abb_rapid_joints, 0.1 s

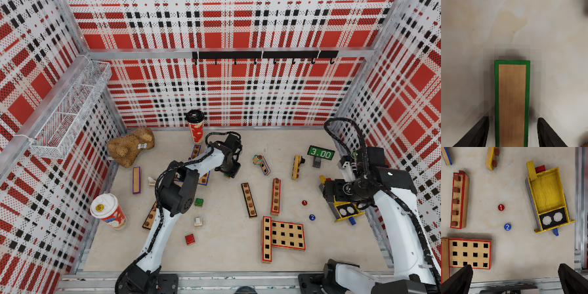R joints -10 65 68 -73 -2 -6, 231 -339 216, 34 -2 -94, -7 -100 0, 92. L joints -32 139 112 -43 0 1, 465 12 18, 29 -19 -94, -54 -84 1, 51. Camera -122 57 899, 64 0 -77, -1 -100 -1
T_ROB_R: MoveAbsJ [-10.2,65.5,68.2,-73.1,-2.1,-5.8], vmax, fine, tool0;
T_ROB_R: g_MoveTo 92.2;
T_ROB_L: MoveAbsJ [-31.8,139.2,112.0,-42.7,0.3,0.5], vmax, fine, tool0;
T_ROB_L: g_MoveTo 50.9;

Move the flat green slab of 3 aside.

T_ROB_L: MoveAbsJ [-31.7,139.5,111.7,-42.0,0.1,0.4], vmax, fine, tool0;
T_ROB_L: g_MoveTo 49.9;
